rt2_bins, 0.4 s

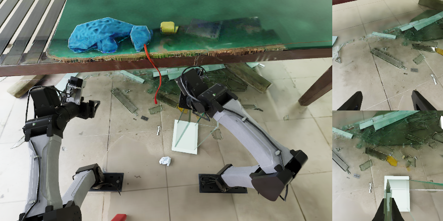R 287 -120 316, 58 3 -81, -10 -99 -11, 6. L 277 289 315, 76 -21 -61, -27 -96 -1, 71. Camera -90 -29 898, 49 1 -87, 1 -100 0

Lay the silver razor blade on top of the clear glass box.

0 123 82 130 165 124 127 255 133 107 98 138 136 80 88
